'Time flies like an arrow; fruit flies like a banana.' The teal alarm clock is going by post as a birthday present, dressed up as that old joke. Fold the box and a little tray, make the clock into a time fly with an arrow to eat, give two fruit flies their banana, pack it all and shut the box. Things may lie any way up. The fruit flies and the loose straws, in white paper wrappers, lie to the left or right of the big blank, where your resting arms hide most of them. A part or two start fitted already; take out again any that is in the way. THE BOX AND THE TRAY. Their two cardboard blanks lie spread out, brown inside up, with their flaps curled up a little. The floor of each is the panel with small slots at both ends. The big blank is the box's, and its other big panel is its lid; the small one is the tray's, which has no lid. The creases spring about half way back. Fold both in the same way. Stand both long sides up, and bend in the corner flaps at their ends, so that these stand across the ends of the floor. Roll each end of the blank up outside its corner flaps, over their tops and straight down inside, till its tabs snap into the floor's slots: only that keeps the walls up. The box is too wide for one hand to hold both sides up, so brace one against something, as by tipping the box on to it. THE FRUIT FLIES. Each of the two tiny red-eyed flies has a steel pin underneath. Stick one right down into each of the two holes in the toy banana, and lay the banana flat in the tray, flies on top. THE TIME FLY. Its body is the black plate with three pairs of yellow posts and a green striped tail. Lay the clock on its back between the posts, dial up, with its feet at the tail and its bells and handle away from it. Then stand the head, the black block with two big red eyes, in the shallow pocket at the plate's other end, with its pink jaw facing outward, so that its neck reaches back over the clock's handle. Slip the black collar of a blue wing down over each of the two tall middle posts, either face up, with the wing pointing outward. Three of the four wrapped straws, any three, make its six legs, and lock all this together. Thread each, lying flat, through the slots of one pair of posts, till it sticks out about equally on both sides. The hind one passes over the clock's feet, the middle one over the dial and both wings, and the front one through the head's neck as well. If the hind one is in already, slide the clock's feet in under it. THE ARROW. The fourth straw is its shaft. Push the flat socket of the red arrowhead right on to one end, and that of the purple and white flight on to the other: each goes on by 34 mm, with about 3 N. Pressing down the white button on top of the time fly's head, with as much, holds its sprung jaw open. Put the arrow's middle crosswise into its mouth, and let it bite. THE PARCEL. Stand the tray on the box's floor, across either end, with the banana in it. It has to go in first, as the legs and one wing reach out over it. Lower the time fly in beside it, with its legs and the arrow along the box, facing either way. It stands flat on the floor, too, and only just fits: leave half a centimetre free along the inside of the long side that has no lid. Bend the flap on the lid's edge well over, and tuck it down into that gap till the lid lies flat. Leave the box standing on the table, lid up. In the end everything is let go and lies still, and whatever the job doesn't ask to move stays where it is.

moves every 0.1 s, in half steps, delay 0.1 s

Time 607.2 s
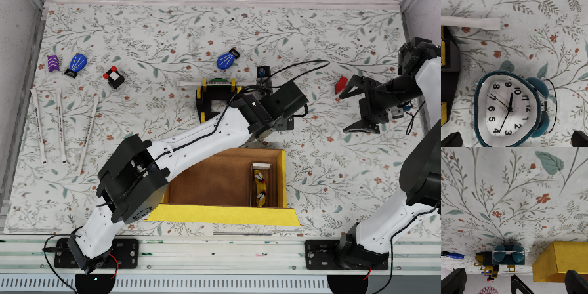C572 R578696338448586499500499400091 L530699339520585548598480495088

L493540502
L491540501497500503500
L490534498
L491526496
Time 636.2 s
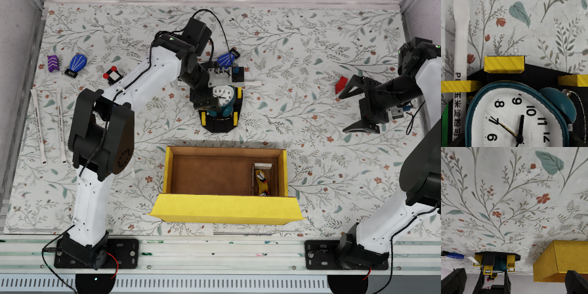C572 R578696338448586499500499400091 L501709356549587498497499400072

L496500505
L496500505
L496500505
L496500505
L497500503
L497500503
L497500503
L497500503
L497500503
L497500503
L496500505
L495500509
L496498511
L496498511
L496500505
L496500500
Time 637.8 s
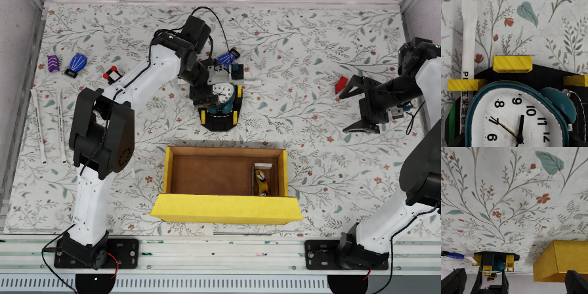C572 R578696338448586499500499400091 L501709358549587500497501400072

L496500499
L496500499
L496500499
L496500499
L496500499
L496500499
L497500497
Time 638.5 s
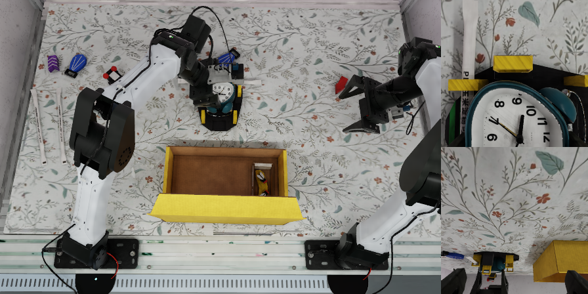C572 R578696338448586499500499400091 L501709359549587500497501400072

L497500497
L497500497
L495500496
L495500496
L497500497
L497500497
L497500497
L497500497
L495500496497498501514
L497502497497498501509
L495502496497498501505
L497502492
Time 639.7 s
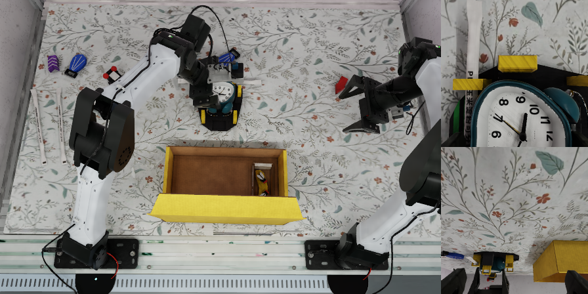C572 R578696338448586499500499400091 L501709359550587501498502400082

L497502490
L497502490
L497502490
L497502490
L497502490
L497502490
L497502490
L497502490
L497502490
L497502490
L497502490
L498486493500500500500
L498472495503500499500
L500456496505500498500
L499442497508500497500
L490408498508500497500
L483376500510498495500
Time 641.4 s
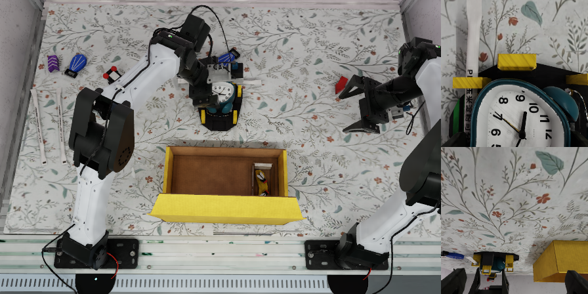C572 R578696338448586499500499400091 L500708359549587500498502400080

L460378510507490498500
L436396512506480502500
L421426511500474506500
L413454510494470511492
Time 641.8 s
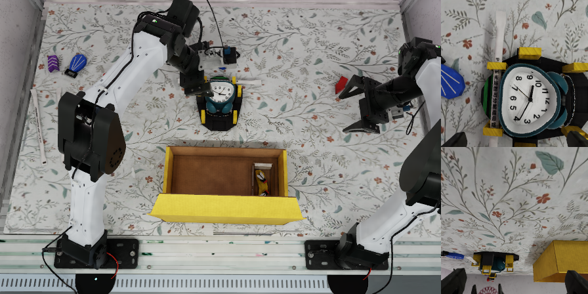C572 R578696338448586499500499400091 L494695362549587506504505400080

L413468510491470512492
L415470510493470512500
L415464510496468511500
L415462510498468510500
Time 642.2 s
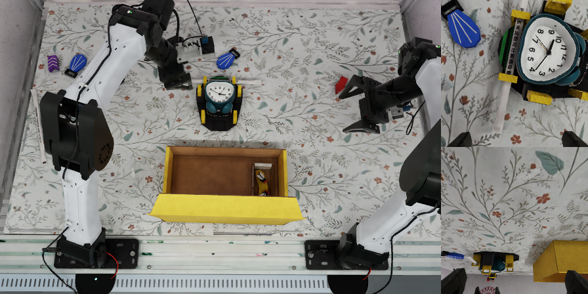C572 R578696338448586499500499400091 L480695365542591508518500402073

L415460510498468510500
L414458508498468510492
L412462505498466510492
L413460503498466510495
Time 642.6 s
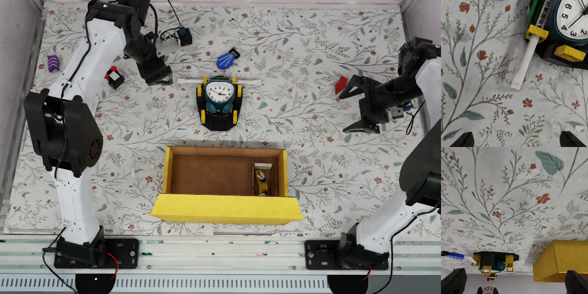C572 R578696338448586499500499400091 L466695368534593510534498406069

L414458502498468510495
L413458497498468510500
L413458497498468510500
L413460493498468512500
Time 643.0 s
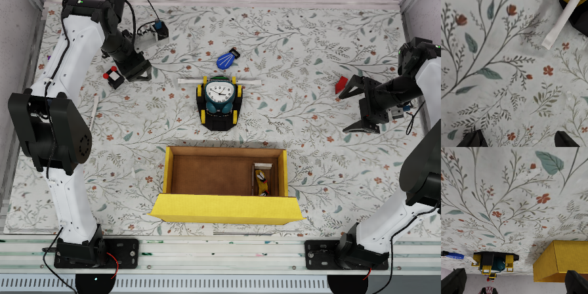C572 R578696338448586499500499400091 L449695369525596511551497414061

L417458492498468512500
L424460491498470510500
L443462491501476509500
L458474493502482507493
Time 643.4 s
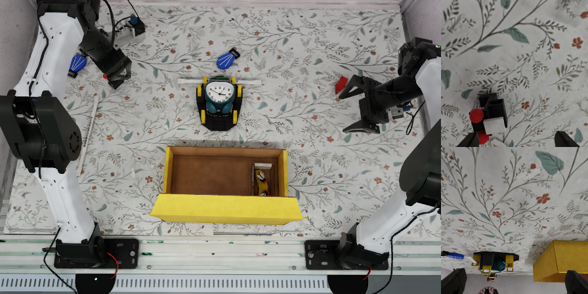C572 R578696338448586499500499400091 L435694369518598511564497423061

L472482496502486505493
L477486498503488503500
L479492499503490503500
L483494500504492501500
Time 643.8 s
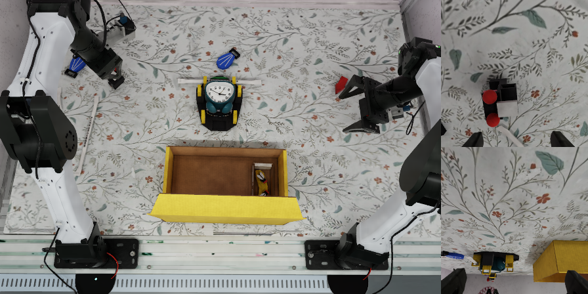C572 R578696338448586499500499400091 L430694368514598511569498428054

L487496499504492501500
L489496502504494501500
L489498502504494501500
L488498504504494501500
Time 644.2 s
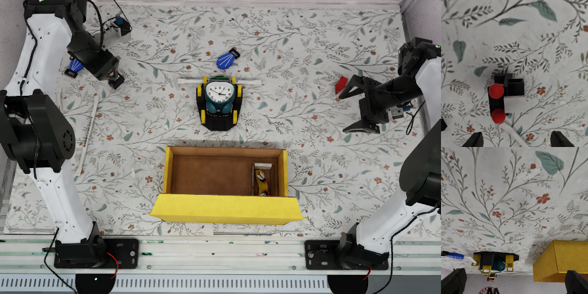C572 R578696338448586499500499400091 L427696368513599510571498430054

L491498501502494501500
L496496500
L501496498
L503494499
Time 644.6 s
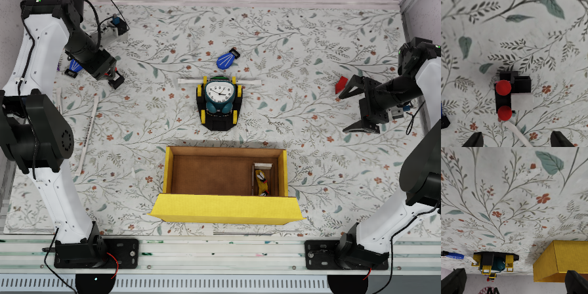C572 R578696338448586499500499400091 L425696369512599511573499431054

L503494499
L503494499
L503494499
L503494499
L503494499
L503496499
L503496499
L503494499
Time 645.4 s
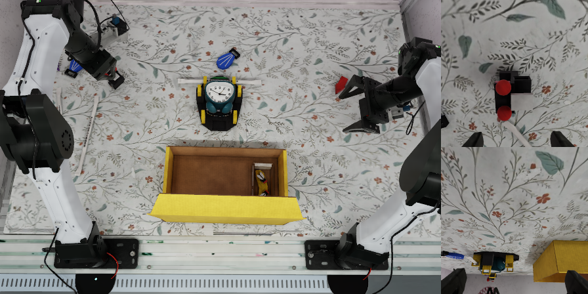C572 R578696338448586499500499400091 L425696368512599511573499432054

L502492501
L502492501
L502492501
L502492501
L502492501
L502492501
L502490501
L505506504
L508522507504500501500
L509536510506500500500
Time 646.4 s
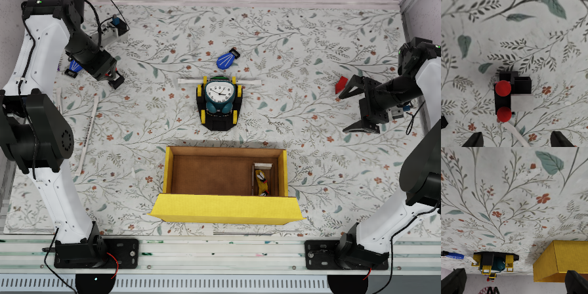C572 R578696338448586499500499400091 L425697369512599511574499432054

L506538513506500500500
L504522517508502501500
L507512522510502502500
L506514517508502501500
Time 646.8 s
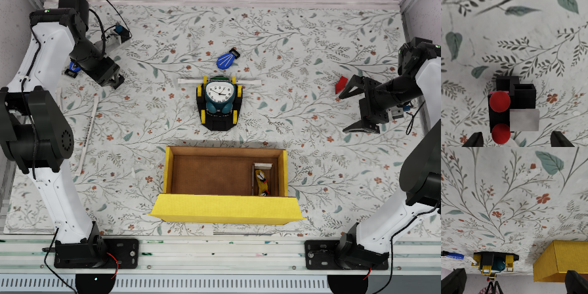C572 R578696338448586499500499400091 L425704369512599511574499433054

L508520512
L510520508
L509516510
L510518508
